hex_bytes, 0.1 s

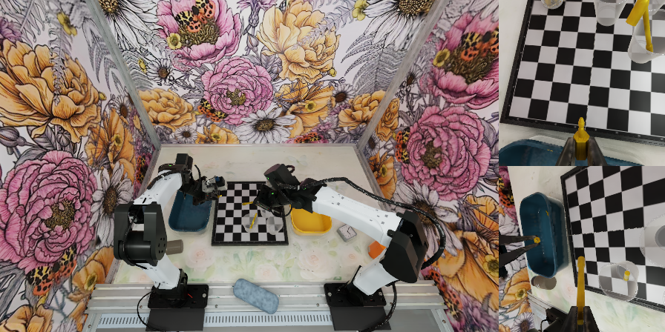R 30 685 397, -57 77 29, 78 62 -10, 6. L -135 746 456, 60 79 15, 13 9 -99, 12. Camera 879, 0 77 64, 100 -1 0

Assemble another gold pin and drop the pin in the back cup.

8517D67F88527C27FFFFF83E7FC8047E883C84EFFF
